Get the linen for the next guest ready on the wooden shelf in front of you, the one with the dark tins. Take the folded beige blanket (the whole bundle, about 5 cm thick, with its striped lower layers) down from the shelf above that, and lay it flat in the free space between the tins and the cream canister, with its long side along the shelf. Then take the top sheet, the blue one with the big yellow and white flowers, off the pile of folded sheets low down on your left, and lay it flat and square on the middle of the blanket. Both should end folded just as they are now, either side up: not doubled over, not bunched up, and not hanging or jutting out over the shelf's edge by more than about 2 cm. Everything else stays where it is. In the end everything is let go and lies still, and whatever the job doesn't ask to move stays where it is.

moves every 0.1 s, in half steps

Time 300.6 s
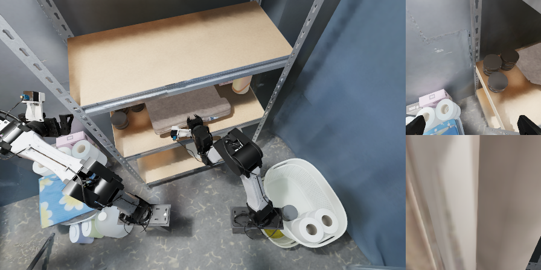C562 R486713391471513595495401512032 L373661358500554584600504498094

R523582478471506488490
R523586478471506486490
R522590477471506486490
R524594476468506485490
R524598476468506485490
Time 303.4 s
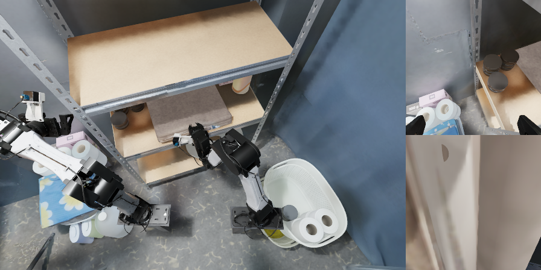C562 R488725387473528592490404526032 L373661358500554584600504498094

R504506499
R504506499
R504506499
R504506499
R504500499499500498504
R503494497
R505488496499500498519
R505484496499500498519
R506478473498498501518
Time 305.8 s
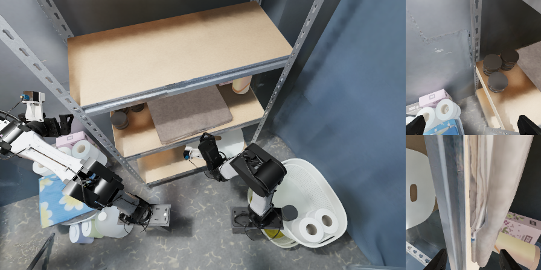C562 R505726367487546588480412543055 L373661358500554584600504498094

R451462498509484522500
R452462500509484522500
R452462500509484522500
R452462500511484522500
R454464501510484520500
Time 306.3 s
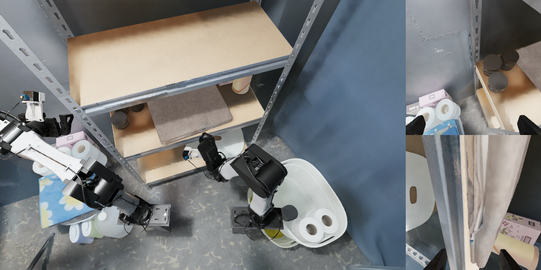C562 R503725367484545588482411542055 L373661358500554584600504498094

R463468503510486518500
R474474504507490515500
R485482505505494509500
R492490502
R497498503
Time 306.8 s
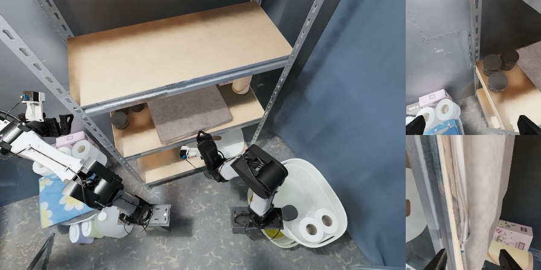C562 R499722367476541588486409538055 L373661358500554584600504498094

hold
hold
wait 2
R531502499495504497500 L488522483501492491500
R561500496493506496500 L479544465504484484500
R581500492489506497500 L473558452506478477500
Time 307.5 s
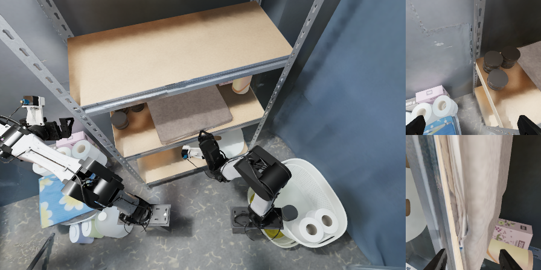C562 R503720367477541588488409539055 L371667354499555583600498502094

R598506491486506494500 L470552449508476479500
R593516488483504493500 L471540454511478482500
R593524484480502489500 L474538456514478483500
R590526481478500490500 L473540454513478481495
R590526481478498490500 L471542454513478481495
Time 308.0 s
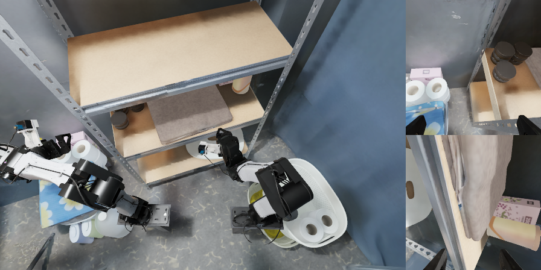C562 R520718368484544588492410544055 L365679344494554584597483518093

R588526479478498490500 L470540455513478481500
R587530478476496489500 L470546455513478481500
R584532474476496489500 L470552455513478479500
R584532472474496491500 L468558456511478476500
R582532473474496491500 L468562456511478476495
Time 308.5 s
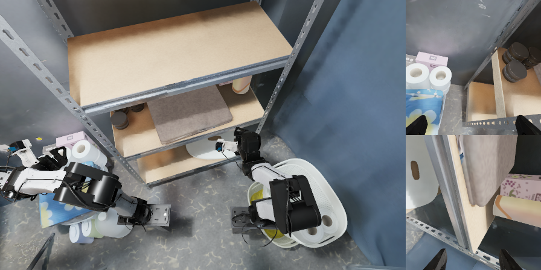C562 R542717368490551585493414551055 L358690333486552584588468535090

R580532474473494494500 L467562454511478476495
R577526477475494495500 L469562453513478475500
R574516482478492496500 L469562453513478475500
R573508486480492496500 L471562452511476476500
R573508486480492498500 L471562454511476476500
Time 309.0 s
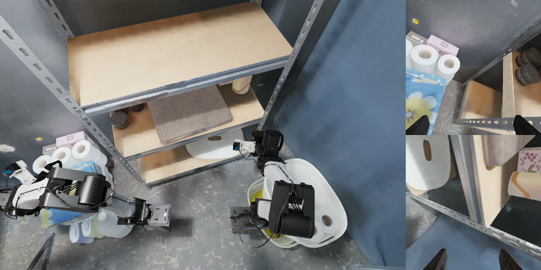C562 R560718366495560580494420560055 L352702323480551584576454546086

R542512485485490498500 L471564452511478476495
R510518484485488500500 L471566452513478475495
R487524485486488502500 L475568451513478475500
R488522489488490502500 L480568454515480474500
R491516492490494501500 L482570453515480474500
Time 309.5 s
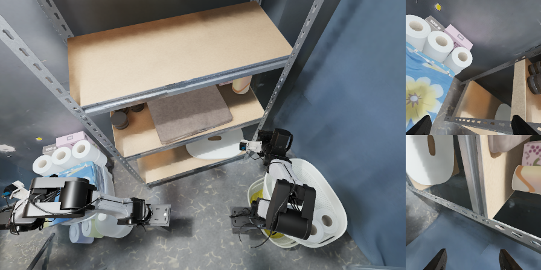C562 R566718365495563578493422562055 L346715312475551582560441555082

R494514494492494500500 L484572455517482474500
R494512495494496500500 L486572454518482476500
R497508497 L486568454520484477500
R499504498 L484566455521484479500
L486542469517488487500
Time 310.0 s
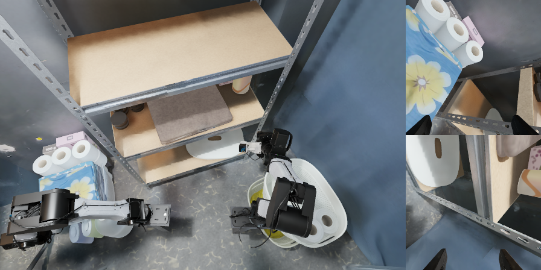C562 R565720364493566575491424565055 L343733301473549583538426555082

L489540470517490487495
L490546467519490486495
L490562459521488481500
L499554469519490482500
L501552470519490482500
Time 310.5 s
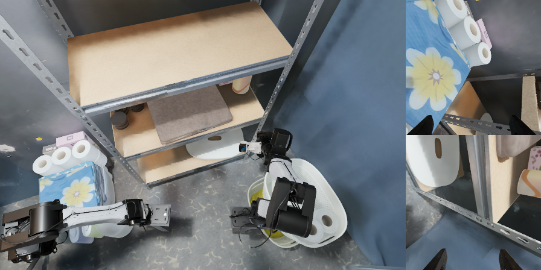C562 R565720364493566575491424565055 L341745294471545584526419552078

L499550469522490483500
L498562461523488480500
L505552469521490481500
L510552472521492479500
L506552473523492478500
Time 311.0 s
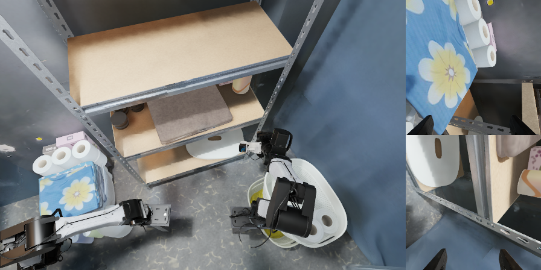C562 R565720364493566575491424565055 L339757286469541586514413547078

L502564466525488478500
L513552473523490478500
L516554476524490476495
L509554476524490476495
L505566469526488475500
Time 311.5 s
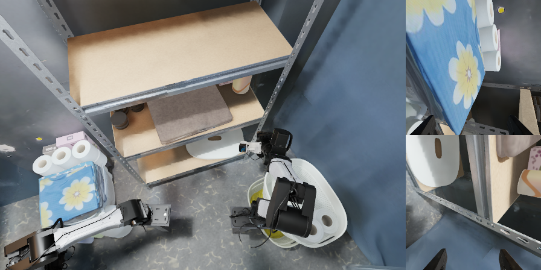C562 R565720364493566575491424565055 L337768279467537587503408540074

L515548481525490478500
L517548495525490480500
L512544507524494484500
L505548509523494487500
L510536512519496488500
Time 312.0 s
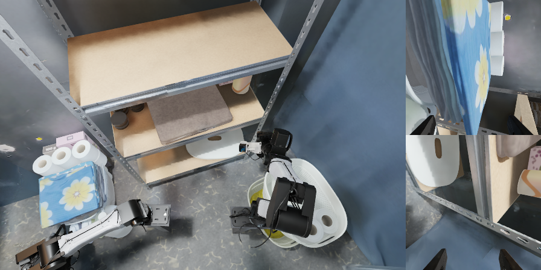C562 R565720364493566575491424565055 L336781275465532588495405532074

L514526519517496488500
L508520520517496493500
L504522520515496493500
L506524519515498493500
L508522520513498494500
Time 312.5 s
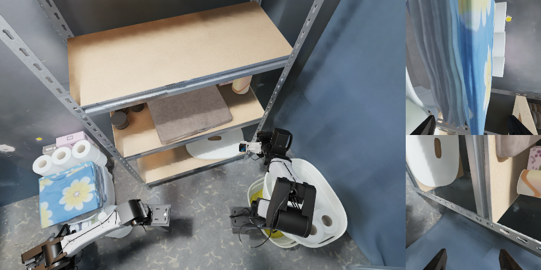C562 R565720364493565575491424565055 L336787276465528589493404528074

L506518521513498494500
L508516520513498494500
L508518520513498494500
L508518519513498494500
L509512516511498495500
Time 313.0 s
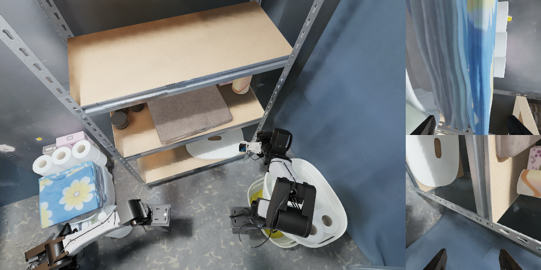C562 R565720364493565575491424565055 L336790278465526590493404526074

L508506512511498495500
L509502510509498495500
L510502512508498493500
L512504511508500493500
L512504513508500493500
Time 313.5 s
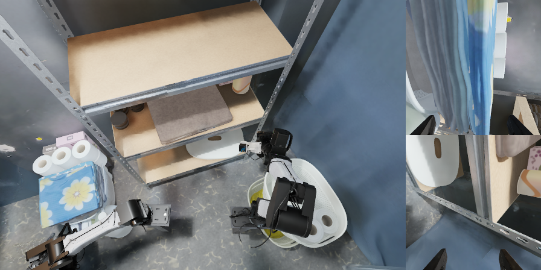C562 R565720364493565575491424565055 L335790278464526590494403525074

L512502513508500493500
L512502511506500494500
L508498506
L505500503
L504500501
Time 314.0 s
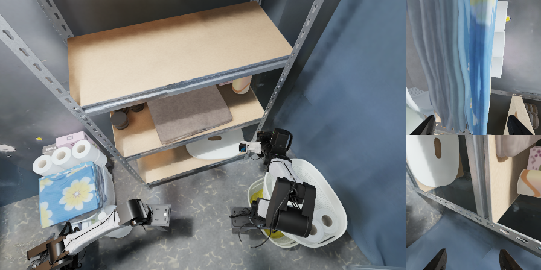C562 R565720364493565575491424565055 L336790279465524591491403522074

hold
hold
hold
hold
L492500515500500500489
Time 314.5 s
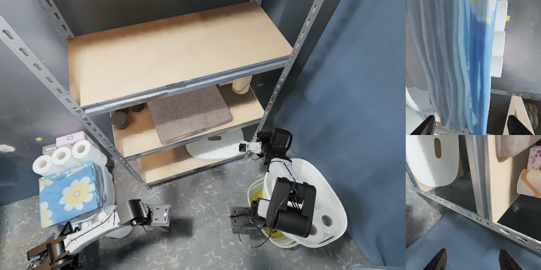C562 R565720364493565575491424565055 L337790279465523591491403521074

L484498530500500500489
L474496544498500501484
L455484543496500507489
L434470531494498514488
L424464519491496519493
